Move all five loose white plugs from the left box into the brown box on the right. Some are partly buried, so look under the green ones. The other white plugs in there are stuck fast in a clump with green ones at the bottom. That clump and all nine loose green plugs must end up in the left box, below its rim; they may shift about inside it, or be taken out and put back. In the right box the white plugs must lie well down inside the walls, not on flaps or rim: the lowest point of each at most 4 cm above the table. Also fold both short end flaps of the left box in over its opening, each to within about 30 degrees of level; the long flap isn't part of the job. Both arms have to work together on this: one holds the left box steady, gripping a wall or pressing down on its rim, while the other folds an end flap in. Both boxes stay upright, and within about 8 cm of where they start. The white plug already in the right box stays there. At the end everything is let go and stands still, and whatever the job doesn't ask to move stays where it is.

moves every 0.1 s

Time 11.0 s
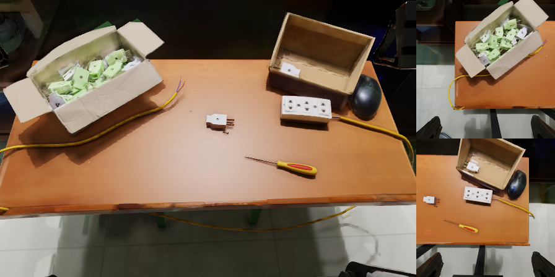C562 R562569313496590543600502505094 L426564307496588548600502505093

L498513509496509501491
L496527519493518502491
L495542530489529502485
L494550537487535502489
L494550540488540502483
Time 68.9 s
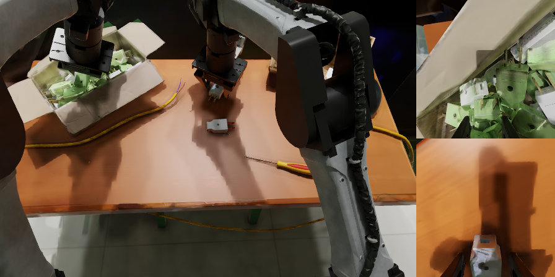C562 R504639352498600500589502455048 L432620348462591516592539501033

R500498500
R500498500
R500498500 L502501501501500499500
R500498500 L503503501
R500498500 L500505502
R500498500 L498507502501500501500
R500498500 L498507502
R500498500 L499507501
R500498500 L499508500
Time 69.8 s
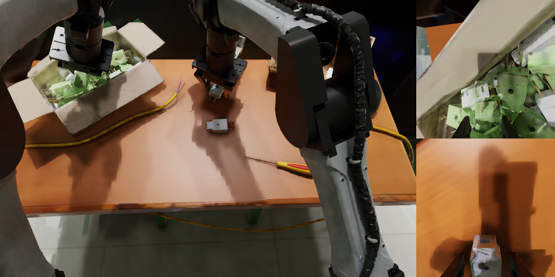C562 R504639352498600500589502455048 L432620349461591518592539501033

R500498500 L500508499
L500507498
R500498501 L500504499
R500498501
hold
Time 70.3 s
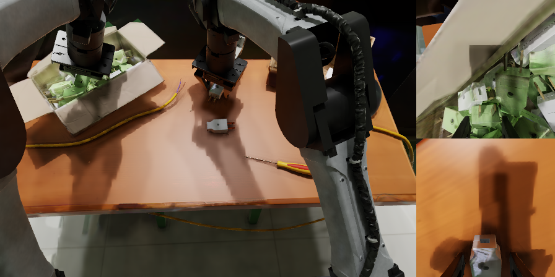C562 R504639352498600500589502455048 L432622349461591517592539501033

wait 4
R500498501
R499498501 L500501500
R499498501 L500502500
L498503500500500501500
L497504501500499502500
L497504501
L498503501
hold
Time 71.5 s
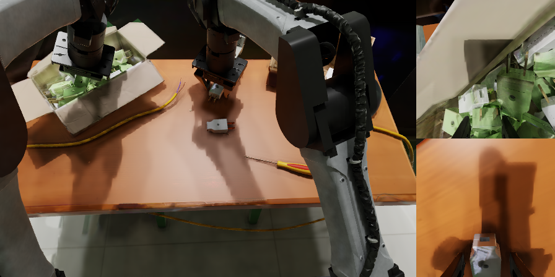C562 R504639352498600500589502455048 L431623349460590517591541501033

hold
hold
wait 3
R500500500500500500460 L500501501500500500466
R500500500500500500460 L500501501500500500466
R500500500500500500474 L501501500500500500474
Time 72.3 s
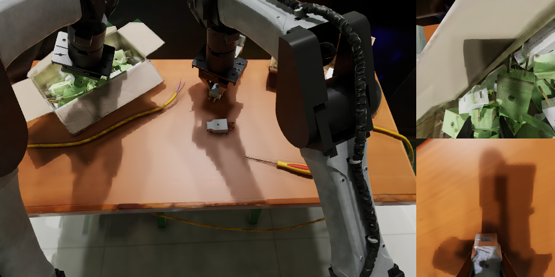C562 R504639352498600500589502455026 L431623349459590517591541501027

R500501500500500500475 L501501500500500500474
R500500500500500500475 L500501500500500500474
R500500500500500500475
R501493500 L500494500
R501485500 L501488500
R502475500 L501481500
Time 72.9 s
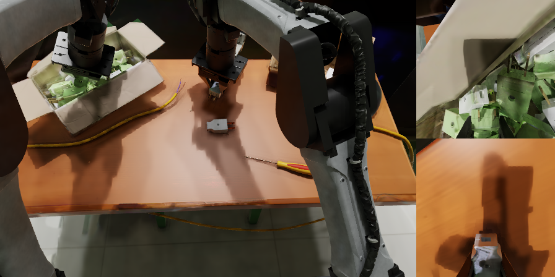C562 R504637352498600500589502455026 L431623349459590517591541501027

R503470498501500501490 L501475500
R508460496502500501490 L500465499
R512452494503500502490 L500458498
R512456497503500502490 L500459496
R512464498502499502490 L500463494
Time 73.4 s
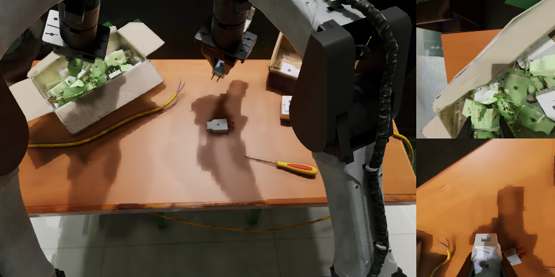C562 R505618353495600507589508454026 L431612351459589519591541502027

R508483497 L499477491
R505499495497498500490 L499485490
R502506495497499499490 L499490492
R501506498 L500490494
R501506498 L500490496
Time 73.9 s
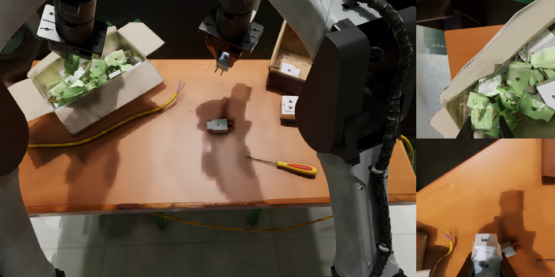C562 R507614352494600508589508455026 L431610350459590516591541501027

R501506499 L500490497
R501506499 L500490498
R501506499 L500491499
R501506499 L500493499
R501506499 L500495499
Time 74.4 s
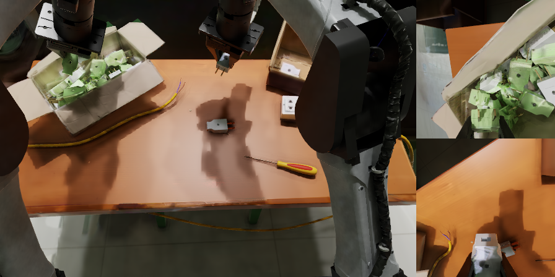C562 R507615352495600507589508455026 L431608349459590515591541501027

R500505500 L500495500
R500504501 L500495501
R500502501 L500495501
R500502501 L500495501
R500502501 L500496500
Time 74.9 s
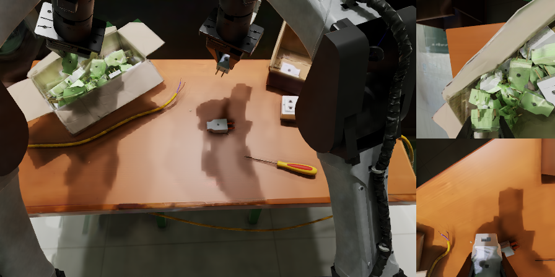C562 R507615351495600506589507455026 L431608349459590516591541501027

R500502501 L500496500
R500502501 L500497500
R500502501
R500502500
R499502500
R500502500
R500502500
R500502500
R517499509504500497490 L505502502499511496490
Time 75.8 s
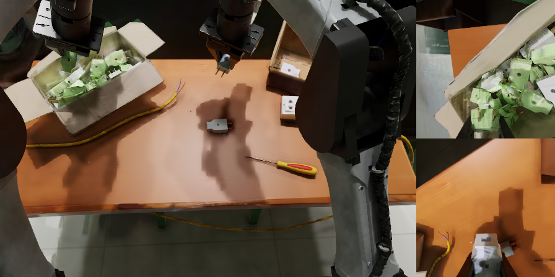C562 R507615352495600506589507455026 L431607349459590517591541501027

R534496518509500494490 L510503503498523491490
R557492530515501489490 L515504504497533487490
R572480539522501486490 L518504505497538485490
R575469540528500485490 L519506508497540484490
R572465537530498485490 L522509507496542484490
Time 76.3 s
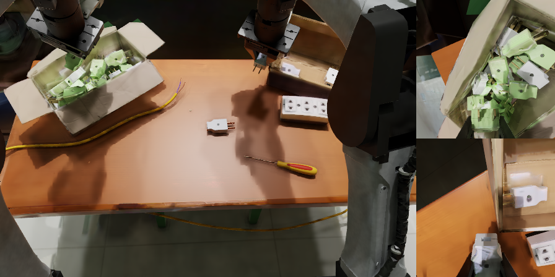C562 R531620359507598517588501453026 L435606350479595525590529468027

R570470527530497485490 L524510507496544483490
R569477522529497485490 L524509505496544483490
R558486518526498486490 L525508506497544482490
R547489522525498488490 L525508506496544482490
R529495523521498491490 L525514504494545481490
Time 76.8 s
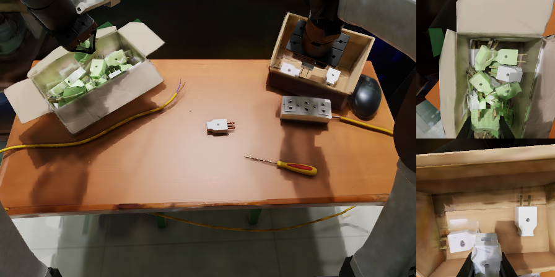C562 R555623360520591535589498454026 L440604353507596527568515428027

R518500521517498494490 L525520500492545481490
R511503519515499496490 L526528496492538483490
R508507517513499497490 L528531495493530485490
R509509515511500498490 L527534494494520488490
R508511514509501498490 L524536498496513491490
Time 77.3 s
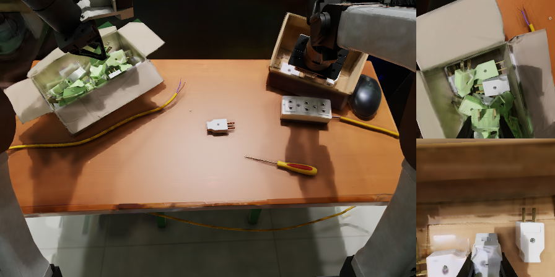C562 R558631363522588543590499456026 L445610354526595516541504409026

R506506513508501498490 L518530499497508493490
R503502510506501499490 L516525499497506493490
R503498508505501499514 L514518500498505493514
R503498506504501499514 L512517500497504494509
R503498505503501499512 L512517498496504494508
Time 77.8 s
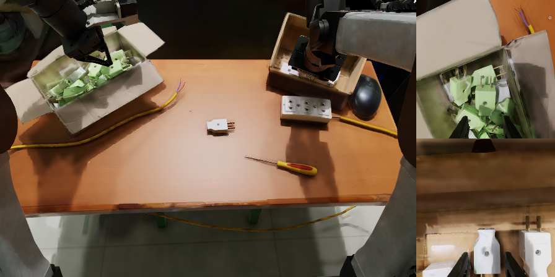C562 R559632365522586546590501456039 L446613354528595515538504408036

R502498504503501499500 L511517498496504494500
R502499503 L510516498496503495500
R502499501 L508512498497502496500
R502499501 L505505498
R501498500 L502500499
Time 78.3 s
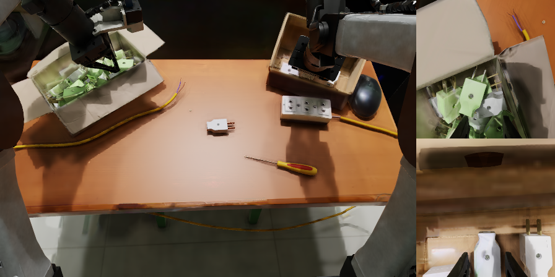C562 R559632365523585548590501456039 L449617354533594511535499406036

R501498500
hold
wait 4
R498485500 L493487499
R496471500 L488475498
R493456500 L487473499501490502500
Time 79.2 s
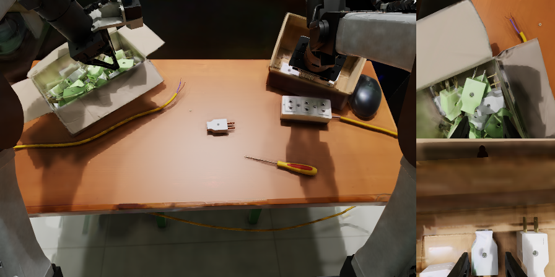C562 R560632365523586546590499456039 L449614354533593512535500406036

R491441502 L485479499500480503500
R490441495499497502500 L485488497497470503500
R487448487494493504500 L484485500499463505500
R484463475486487507500 L483481505502459507500
R480474465479481510500 L483480507503457507500
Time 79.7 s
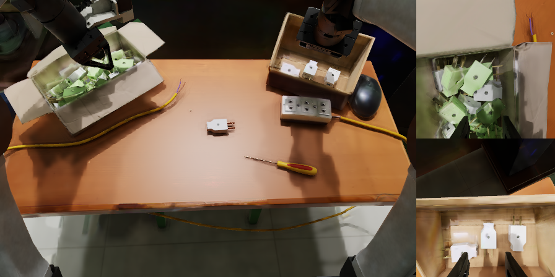C562 R557615364519588543592500460039 L445613352525595515564495424036

R480481462478479511500 L483482509504456508500
R482483462478480511500 L485484509504456508500
R486489470484486508500 L485486508503456508500
R488494479489490506500 L484485509503456508500
R490499486493494504500 L482483508504456508500
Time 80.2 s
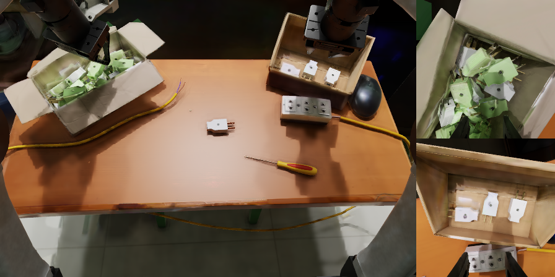C562 R555611355507596529597500475039 L443613352510597520591499458036

R492498491496496504500 L482483507504455508500
R493497495498497503500 L485482507505467507500
R494496497498497503500 L488482507506478505500
R495496498499498503500 L490483506505487505500
R496496500 L491484505505492504500
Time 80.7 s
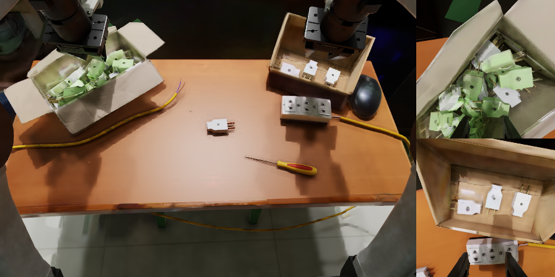C562 R553610353504597525597502478039 L440612353499598521600503491036

R498499500 L492484505505495504500
L493484505505496504500
L495485505504497503500
L497487503504498502500
L498491501
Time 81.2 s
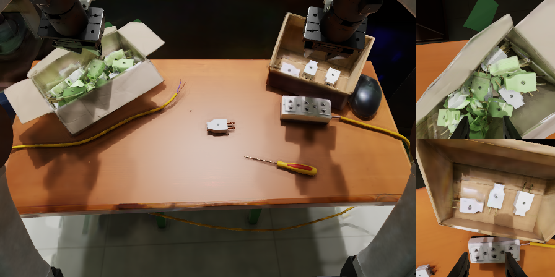C562 R552610353502597525598503478039 L438610354495597524600507496036

L500496499
hold
L501503499
L501504499
L501504499
L500504499
L500504499
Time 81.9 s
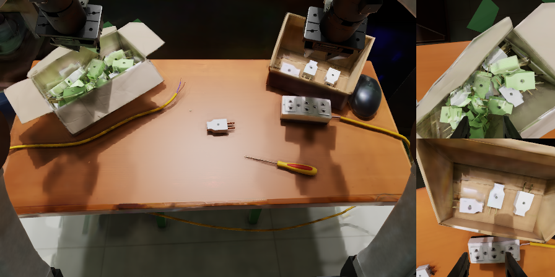C562 R552610353502597525598503478039 L438608354494597525600507496036

L500503500
hold
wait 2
L498513504503505503500
L496526508506510506500
L494533510509513509500
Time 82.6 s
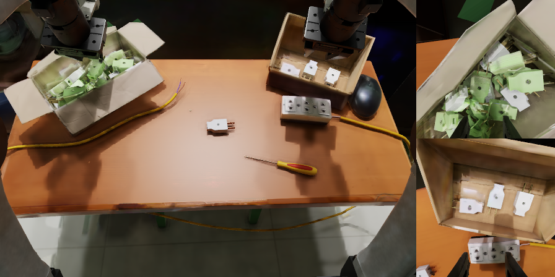C562 R553610353502597525598503478039 L438616352493597524599509491036

L493529518513515510500
L494516522514512508500
L495506523513508506500
L497496521511505504500
L498494514508503503500
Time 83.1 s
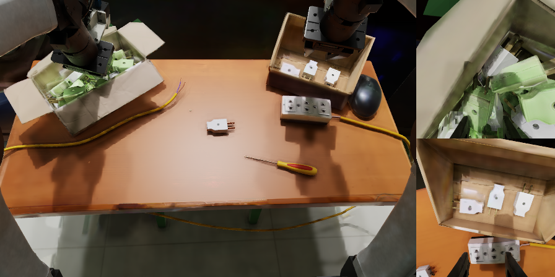C562 R553610353502597525598503478039 L436625355490594532597517482036

L498493509505502502500
L498494506504501502500
L498493504503500501500
L499494503
L499494503
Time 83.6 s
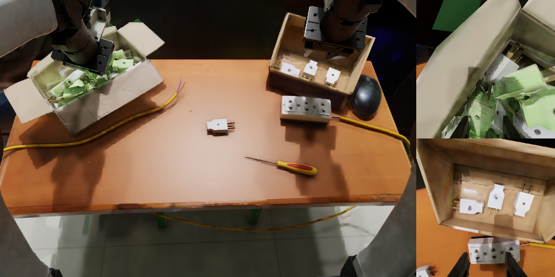C562 R553610353502597525598503478039 L436624357490593536597518481036

L499496502
L499498501
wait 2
L500501501
L500503501
L499505502
L499508503500500501500
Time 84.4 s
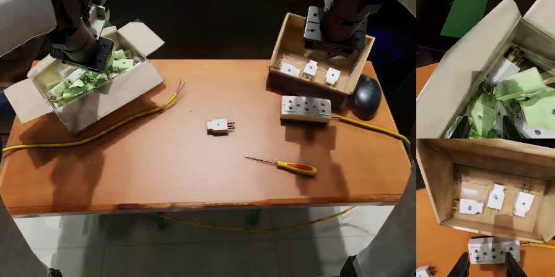C562 R553610353502597525598503478039 L436623358489592538596519481036

L498512503
L498515503
L499516501
L499516500497500501500
L499516498496500501500
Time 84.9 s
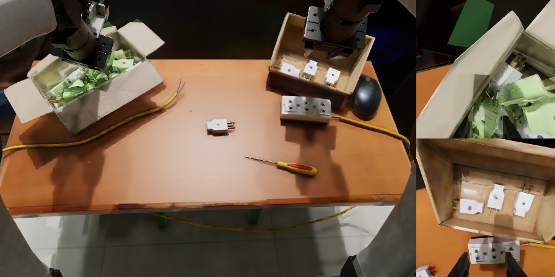C562 R553610353502597525598503478039 L436623359488591540596521482036

L499517498496500501500
L500517498496500500500
L500517498496500500500
L500516498496500500500
L500512498497500500500
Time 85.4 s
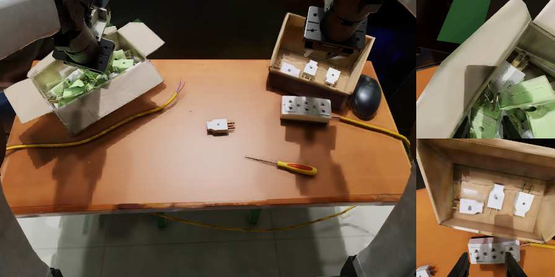C562 R553610353502597525598503478039 L435626359488592538596521481036

L500506498
hold
hold
hold
hold
hold
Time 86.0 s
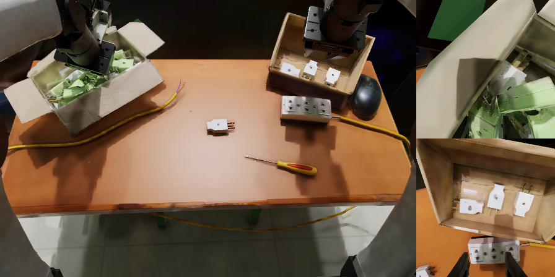C562 R553610353502597525598503478039 L435627359488592538596521481036

L500499499499500500464
L500499499499500500464
L501499499500500500470
L501499499500500500470
L501499499499500499470
L501492499
L501485499
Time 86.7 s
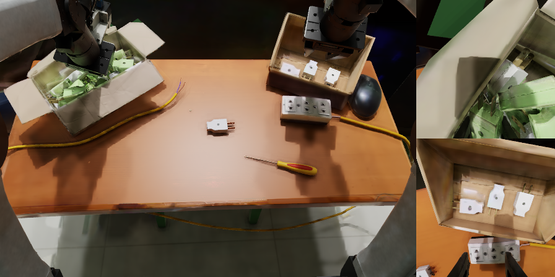C562 R553610353502597525598503478039 L435627358487592536596521481031

L501477500
L501470502
L501457504
L501447504503500500490
L501446503504500500490
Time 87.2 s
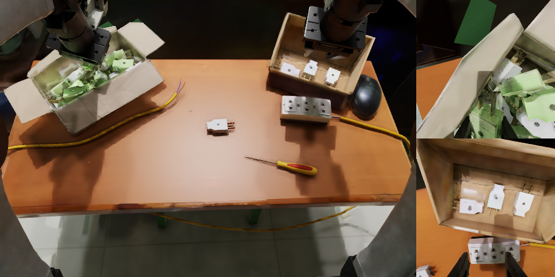C562 R553610353502597525598503478039 L435618359487593535596520481031

L501452501503500500490
L501467497
L501477497
L501483498
L501483501504500500490
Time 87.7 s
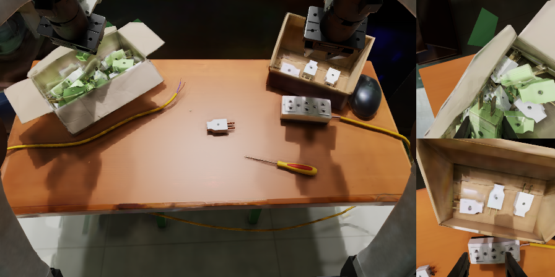C562 R553610353502597525598503478039 L435612358487594533596520480031

L501482503505500500490
L501482504505500500490
L501483504505500500490
L500486504504500500490
L500492503503500500490
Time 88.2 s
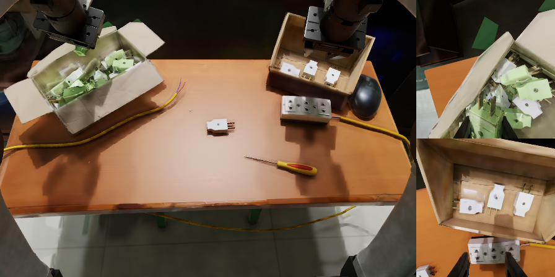C562 R553610353502597525598503478039 L436608358487592536596521481031

L500497502
hold
L500502501
L500502501
L500502501
L500502501
L500502501
L500502501
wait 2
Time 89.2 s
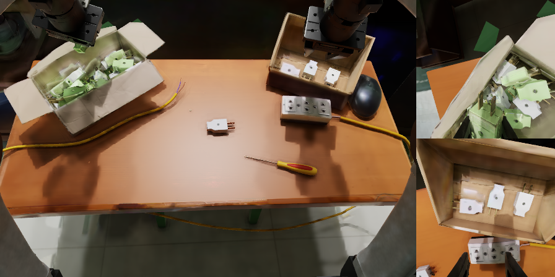C562 R553610353502597525598503478039 L436607359487592537596521481031

L500502500
L500502499
L500502499
L504503499498511501490
L509503498496522502490
L513504497494531503490
L516504496493537504490
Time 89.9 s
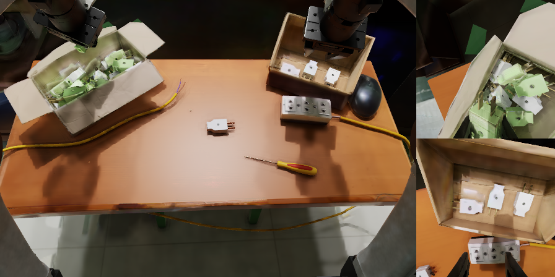C562 R553610353502597525598503478039 L437607359491592537590523464031

L517504496492539504490
L518505496492541504490
L519509495490541504490
L520513493489542504490
L520514492488542503490
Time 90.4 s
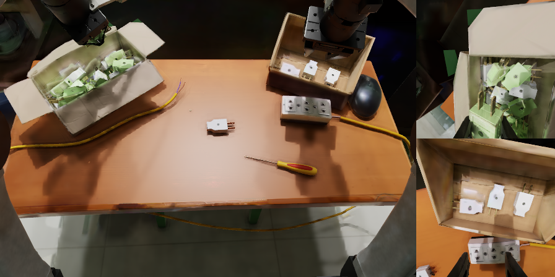C562 R553610353502597525598503478039 L442605360501594534563526426031

L520514490488542503490
L519513489488542503490
L519514488488542503490
L518516487487541503490
L517518486487540503490
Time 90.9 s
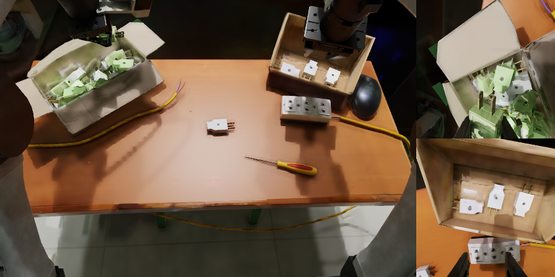C562 R553610353502597525598503478039 L447606361507596526524524406031

L515527487488529501490
L514535487490519499490
L512539489492510498490
L510541493493506497490
L508526498496504497490
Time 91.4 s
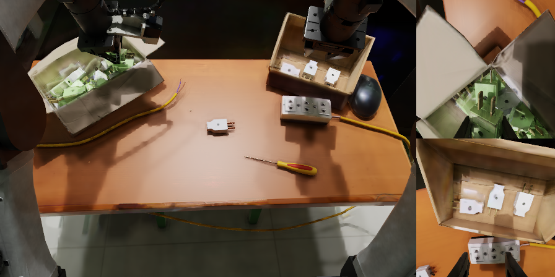C562 R553610353502597525598503478039 L450616359509598516500516401031

L507515500498502496490
L506513498497502496514
L506513495495502497507
L505512493495502497506
L505512493494502497500
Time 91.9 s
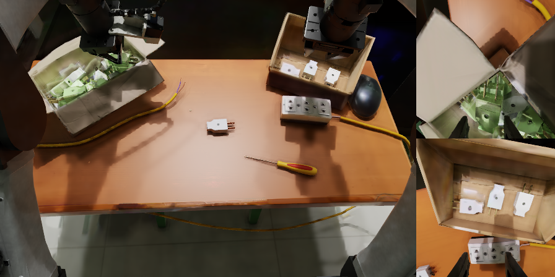C562 R553610353502597525598503478039 L451617360510598518499518402038

L504512493495501497500
L503511494495501498500
L502507495496500499500
L501503496
L500500498
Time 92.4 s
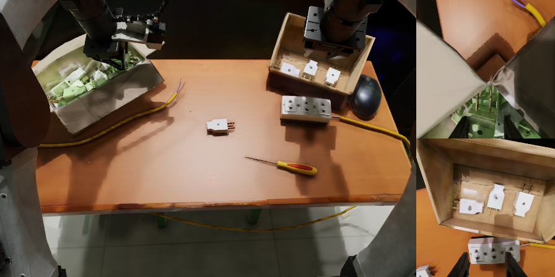C562 R553610353502597525598503478039 L452620359512598514499514401038

L500497499
L499497500
L499497501
L500497501
L500497502
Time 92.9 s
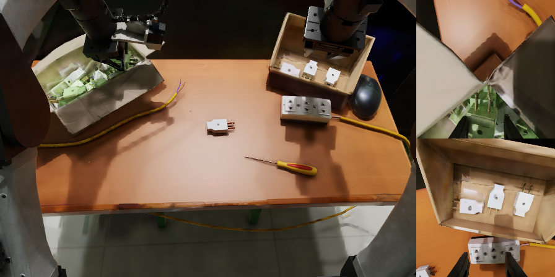C562 R553610353502597525598503478039 L452620358512598513499513401038

L500498502
L500498502
hold
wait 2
L498486499
L496472498
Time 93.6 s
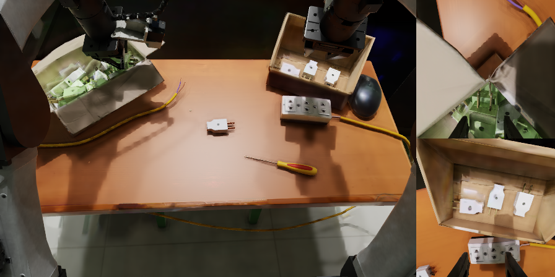C562 R553610353502597525598503478039 L452619358512598513499514401038

L493470496501494499500
L489477492499487498500
L488489487497477495500
L488489489499468494500
L487487491501462493500
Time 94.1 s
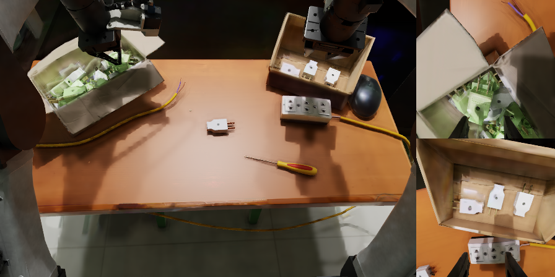C562 R553610353502597525598503478039 L451614357512598513514511402038

L487484497504459492500
L487484501505458492495
L485486502506457492495
L485488502505457492495
L485488502505457492500
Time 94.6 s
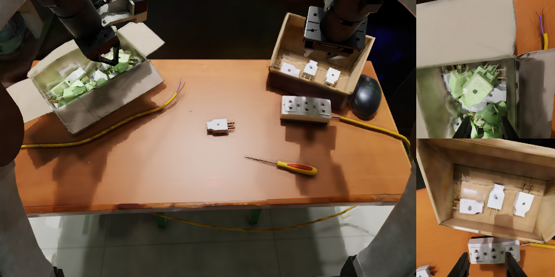C562 R553610353502597525598503478039 L448612353512598518558508419032

L484487503506457493500
L483487502506456494500
L482487502506456494500
L481487503506456495500
L480488503506455495500
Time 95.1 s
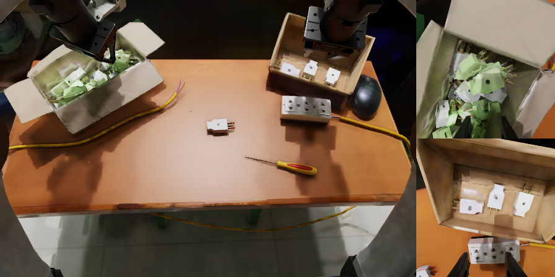C562 R553610353502597525598503478039 L446612352509597524590502456031

L479488502506455495500
L479489501506455495494
L478488501506455495494
L478488501506455495500
L478488500506455496500
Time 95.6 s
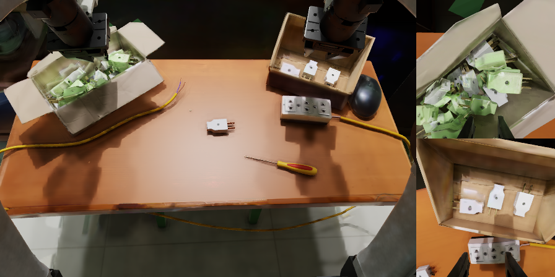C562 R553610353502597525598503478039 L443611351503596527600495505025

L480489500505467498500
L483489501505478500500
L485490501505487502500
L486490501505492502500
L487490501505494503500
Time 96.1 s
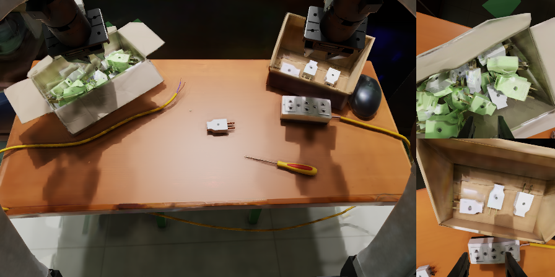C562 R553610353502597525598503478039 L442611351500596527595492530025

L487490501505495503500
L489490502505497503500
L493493502503498502500
L497498502
L499502500
